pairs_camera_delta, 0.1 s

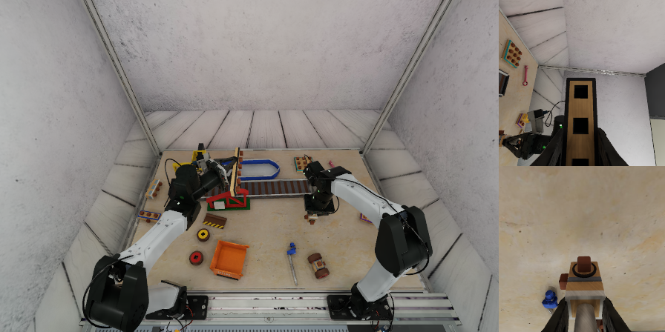R 251 186 855, 0 62 79, 100 5 -4, 30. L -49 -11 743, 73 -53 43, -9 -70 -71, 31. Camera 880, -1 -66 -75

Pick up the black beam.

R: position x=-75 y=+14 z=-10 rotation rx=-2.1 ry=-9.9 rz=-13.0 grip=-30 | L: position x=-5 y=-5 z=-1 rotation rx=-0.7 ry=-0.5 rz=-0.3 grip=-31
